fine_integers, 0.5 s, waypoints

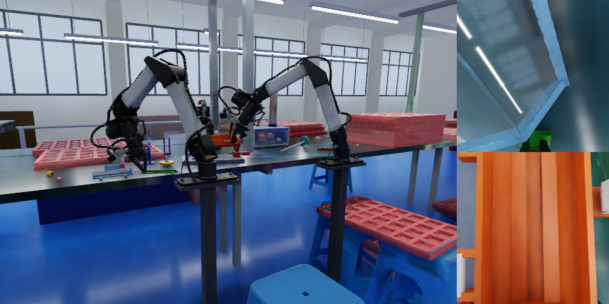R 324 58 106, 35 42 -83, 93 -28 25, 68. L 247 482 18, -9 -24 -97, 95 -31 -1, 5. Camera -882 649 288, 89 -42 -18, -43 -90 0
32433,5761,10586,-22663,-18121,-8524,6792,24697,48233,1848,24140,17521,-3282,522

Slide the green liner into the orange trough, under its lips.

32433,5762,10586,-22674,-18124,-8502,2780,23552,46256,9070,23846,17583,-3557,0
